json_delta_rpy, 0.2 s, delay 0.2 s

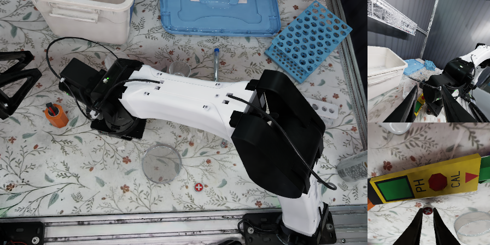R 227 60 30, 10 5 -99, -22 -97 -8, 20. L 249 182 258, 49 -86 9, -84 -44 32, 43. Camera -1 3 694, 34 -12 -93, -4 -99 11

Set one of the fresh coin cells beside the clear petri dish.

{"right": {"position": {"x": 0.2, "y": 0.2, "z": 0.5}, "grip": 0.00}, "left": {"grip": 0.47}}
